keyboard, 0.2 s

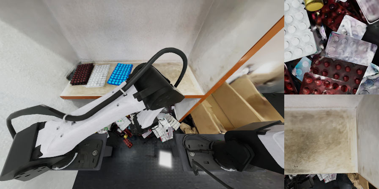R 177 -2 279, 2 87 49, 100 -1 -1, 43. L -51 614 173, -23 90 37, 87 3 48, 29. Camera 688, -1 81 58, 100 1 0

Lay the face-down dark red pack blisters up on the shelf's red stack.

R> x1 L> r3 s5 k1 l1 x1
